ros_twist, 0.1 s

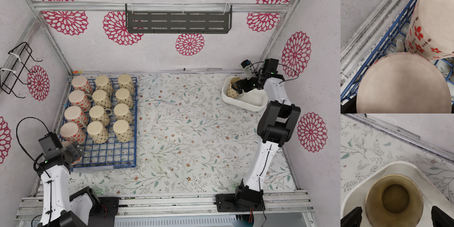R 567 -398 112, 60 32 -73, 47 -88 0, 91. L 200 429 89, 44 32 -84, 60 -80 1, 91. Camera -104 0 913, 52 -2 -85, -3 -100 1

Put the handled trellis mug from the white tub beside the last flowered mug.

right_twist: {linear: {x: 0.031, y: 0.013, z: 0.008}, angular: {x: 0.01, y: -0.04, z: 0.02}}
right_gripper: {position: 0.092}
left_twist: {linear: {x: -0.018, y: -0.057, z: 0.116}, angular: {x: -0.14, y: -0.06, z: -0.05}}
left_gripper: {position: 0.092}
